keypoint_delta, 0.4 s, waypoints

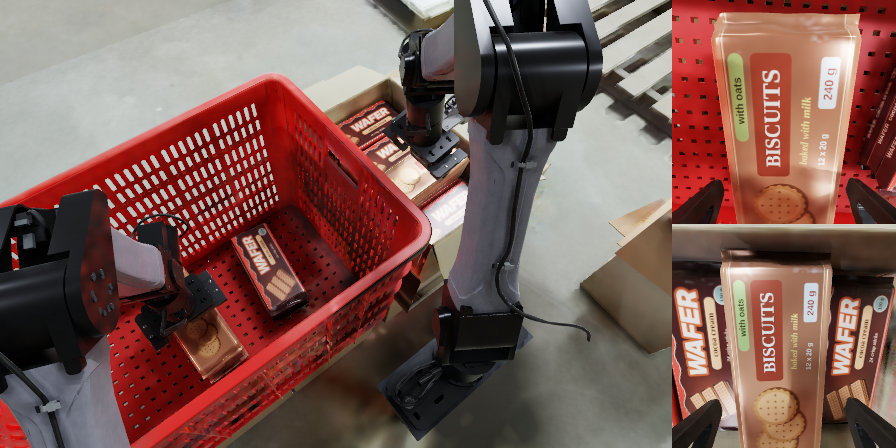R 160 635 501, 16 98 12, 63 -1 -78, 92. L -272 769 247, -9 99 10, 76 1 65, 92. Camera 911, 0 87 50, 100 0 0

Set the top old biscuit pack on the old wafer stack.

R500539498500501500500501500 L501532501500500499500500499
